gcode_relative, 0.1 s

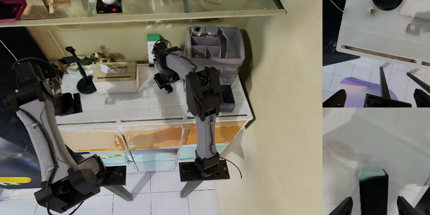R 415 -87 36, 23 -3 -97, 41 -90 13, 62. L 186 297 202, 40 8 -91, 21 -98 0, 92. Camera -178 -23 779, 52 -3 -85, -6 -100 0

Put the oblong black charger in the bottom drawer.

T1 G91 G1 X0.0 Y0.0 Z0.0 A-0.1 B0.2 C-0.3 S61.8
T2 G91 G1 X0.0 Y0.0 Z0.0 A0.0 B0.0 C0.0 S92.0
